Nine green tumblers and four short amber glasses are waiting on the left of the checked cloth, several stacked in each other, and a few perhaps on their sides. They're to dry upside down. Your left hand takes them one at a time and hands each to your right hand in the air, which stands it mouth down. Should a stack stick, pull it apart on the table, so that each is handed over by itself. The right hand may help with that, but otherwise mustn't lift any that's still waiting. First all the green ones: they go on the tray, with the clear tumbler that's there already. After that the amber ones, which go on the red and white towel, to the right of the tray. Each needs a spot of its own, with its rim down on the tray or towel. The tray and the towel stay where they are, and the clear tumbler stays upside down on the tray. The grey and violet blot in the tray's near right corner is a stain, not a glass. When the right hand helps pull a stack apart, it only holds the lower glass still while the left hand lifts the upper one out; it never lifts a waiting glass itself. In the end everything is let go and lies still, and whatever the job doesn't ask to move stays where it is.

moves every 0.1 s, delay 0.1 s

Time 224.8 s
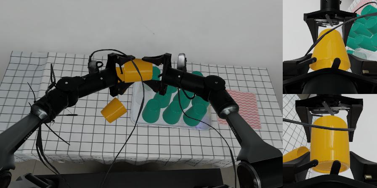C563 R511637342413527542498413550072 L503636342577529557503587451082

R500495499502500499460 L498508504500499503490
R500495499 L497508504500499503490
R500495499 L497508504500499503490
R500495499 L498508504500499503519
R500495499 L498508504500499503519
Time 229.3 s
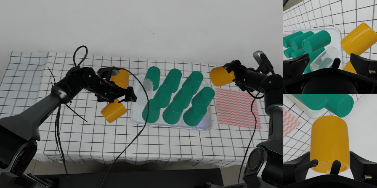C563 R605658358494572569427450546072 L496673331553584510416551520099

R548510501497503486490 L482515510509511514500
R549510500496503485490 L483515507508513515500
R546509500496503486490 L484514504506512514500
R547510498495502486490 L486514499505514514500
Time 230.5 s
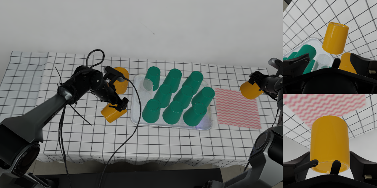C563 R642671353526582551415495552072 L487677330525596512423513563099

R519515501497500494490 L494509501505511510500
R515514502500501497490 L495510502504509508500
R513514502502501498490 L496511503503508507500
R511513501 L496511503503507506500
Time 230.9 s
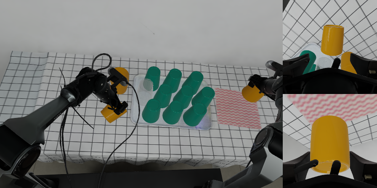C563 R645675353529583548414500550072 L487677329521597514429505570099

R510513499 L496515503502505505500
R509512499 L497517504502503504500
R508512499 L497520504501502504500
R508512499 L498521504501502504500
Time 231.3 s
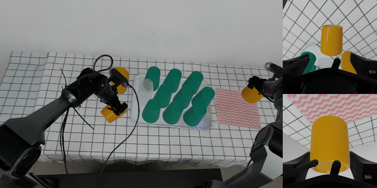C563 R645678353529582549413501550072 L487678329520597514430504572099

R508512499 L497521504501502504500
R508511499 L497520503501502504500
R508509499 L497517503501502503500
R507507499 L497515503501502503500
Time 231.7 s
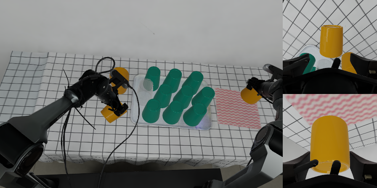C563 R646680353529582549413501550072 L487681330519597514430503572099

R507505498 L496513502501502503500
R507504498 L496513502501502504500
R507504498 L496513502501502504500
R507504498 L496512502501502503500
R507504498 L496512502501502503500
R507504498 L496512502500502503500
R506504499 L496512502500502503500
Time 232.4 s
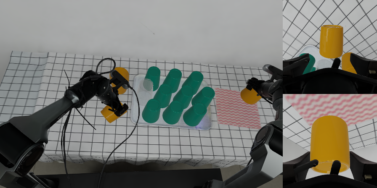C563 R646680353529582549414501550072 L487682330519597515431503572099

R505504499 L495512503501502503500
R503502499 L495511502501502503500
R502501500 L496511502501501503500
R502501500 L496511502500501503500
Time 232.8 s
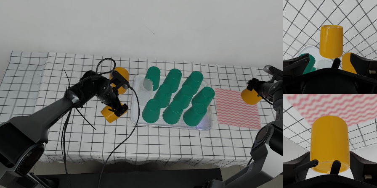C563 R647681353530582549414501551072 L487682330519597515431503572099

R502501500 L496511503501501503500
R502501500 L496511503501502503500
R502501500 L496511503501502503500
R502501500 L496511502501502503500
L495511502501501503500
L496511503501501503500
L496511503501501503500
L496511503501502503500
L496511503501502503500
L496511503501502503500
L496511503501501503500
L496511503501501503500
R501508500 L497525504501502504500
R503516500 L497539506501502505500
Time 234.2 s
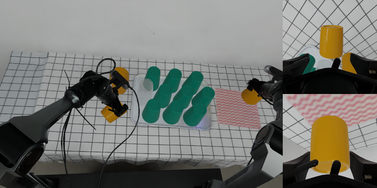C563 R648682353530582549414501551072 L487682330519597515431503572099

R504523500 L498550507501502505500
R504525499 L499554507501503505500
R503521500 L500547506501503504500
R502516500 L500539505501503504500
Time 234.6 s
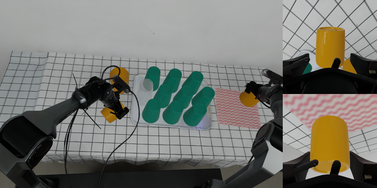C563 R649689353530582549414500552072 L488696332517598514431502572099

R501510500 L499530504501503503500
R501507500 L498524503501502503500
R501504500500499499521 L497518501501502503460
R500502500499499499521 L496514500501503503460
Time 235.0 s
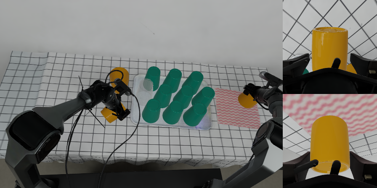C563 R649692353530582549414500552075 L489701333517598515431501572085

R500501499499499499516 L496512499501503503460
R499502499 L496512499501503503460
R499502499 L496512499501502503460
R499502499 L496512499501502503460
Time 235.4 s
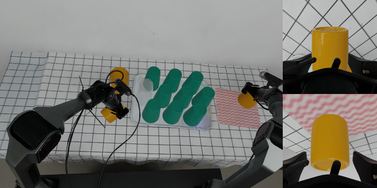C563 R650692353530581549414500552091 L489701333517598515431501572082

R499502499 L496512499501503503490
R498489498 L497496499501502501490
R498476497 L499479499501501500490
R494463495500497499500 L499477498498497498490
R492453495501495497500 L500478499496493496490
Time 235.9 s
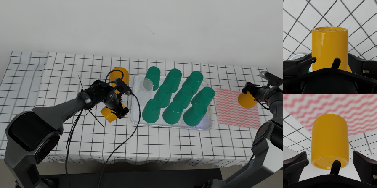C563 R649688353530582549414501551091 L489696333518597515431502572082

R491455495502495497500 L499486499495492495490
R482461494501491496509 L498491500494491494490
R472466493501488495509 L499492500494490494490
R464468493501485495500 L500491499494489493490
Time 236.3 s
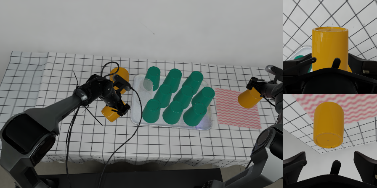C563 R646674351531579554411504545099 L490692331523597509425512565082

R469480495500488497500 L499494500496492495490
R465484495499488498500 L500494500496492495490
R461484494499487498500 L501493500495492495490
R456482492500485497500 L501492500494490494490
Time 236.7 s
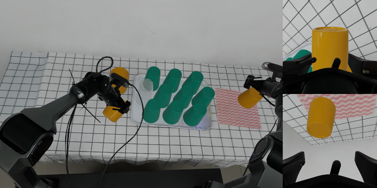C563 R638668351528577558406507534099 L492690331529596506420520557082

R463485494500487498500 L500494500495492495490
R462486493500487498500 L501494500495492495490
R459486492500486498500 L501493501495491494490
R454484491501485497500 L502491501494490494490
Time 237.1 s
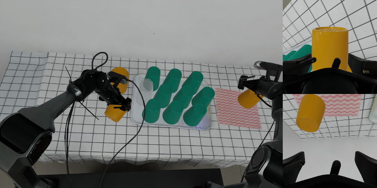C563 R628662350522575563403511522099 L493687330535594503417530547082

R462487493500488498500 L501493501495492495490
R462488492501488498500 L501493501495492495490
R459488490501486498500 L502493501495491494490
R454486489502484497500 L502492501494490494490
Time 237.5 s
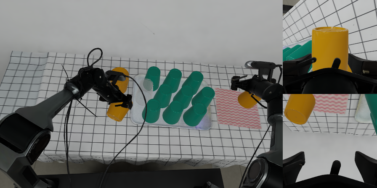C563 R616657348517572567401514509099 L495684330542591500415539537082

R462488492501487498500 L501494501495492495490
R463488491501487498500 L502493501495492495490
R459488489502486498500 L502492501495491494490
R455486487503484498500 L503491502494489493490
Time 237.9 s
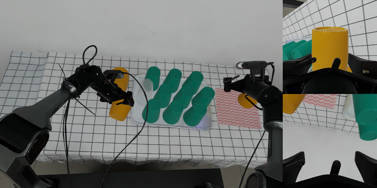C563 R605652347510569571402518496099 L496681330548588498415547526082

R464490490502488499500 L501493502495492495490
R464490490502488498500 L501494502494492495490
R460490488502486498500 L502492502494491494490
R455487486503484497500 L503491502493489493490
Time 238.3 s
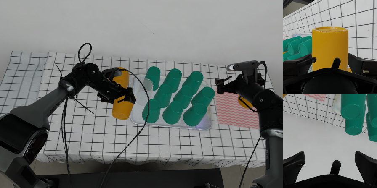C563 R593647345501566576404522483099 L498677330555583497418555513082

R466491488502488498500 L502494502495492495490
R466491488502487499500 L502493502494492495490
R462491486503486499500 L502492502493491494490
R456489484504484498500 L503490503492490493490
